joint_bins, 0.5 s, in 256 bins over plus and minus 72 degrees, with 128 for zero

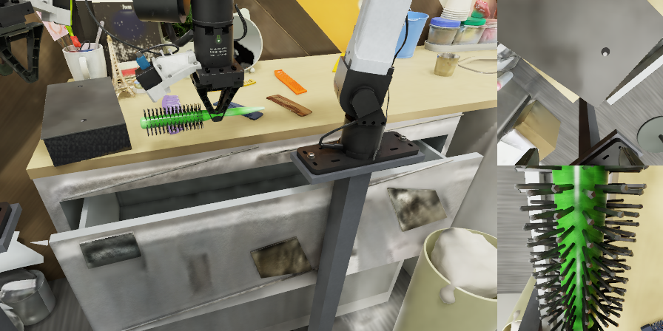R joints 67 83 52 -57 3 -23, 100 -93 70, 6 2 -100, 100 1 6, 7. L joints -38 71 63 -77 1 8, 159 181 153, 5 -5 -100, -73 -69 0, 58. Camera -386 9 302, 79 -26 -56, -31 -95 -1

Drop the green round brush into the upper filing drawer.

135 144 107 167 135 134 0 128 128 128 128 128 128 163
